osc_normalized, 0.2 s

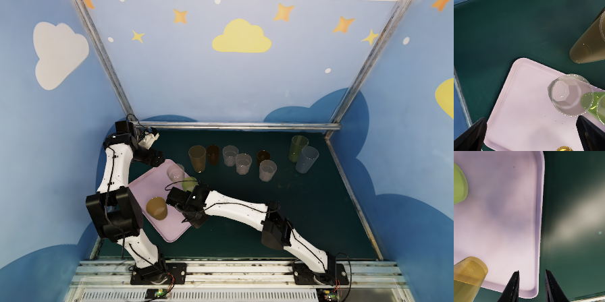R 192 189 69, 15 17 -97, -67 -70 -23, 29. L 416 380 187, 47 -16 -87, -35 -94 -1, 97. Camera -115 65 879, 64 -1 -77, 0 -100 2

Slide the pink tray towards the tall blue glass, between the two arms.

[0.001, 0.008, -0.094, -0.002, 0.000, -0.003, 0.43, 0.000, 0.000, 0.000, 0.000, 0.000, 0.000, -1.00]
